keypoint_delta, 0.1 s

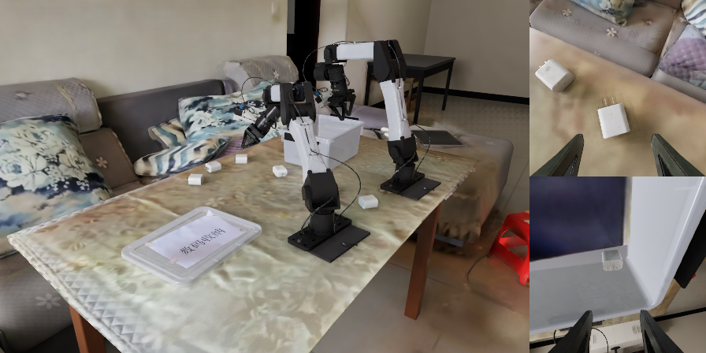R 315 387 1528, 27 96 1, 61 -18 77, 51. L -68 473 1449, -62 76 17, 25 -1 97, 71. Camera 553, 0 39 92, 100 0 0

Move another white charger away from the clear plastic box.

R500500500503499504497501497 L500514499501503501498499493
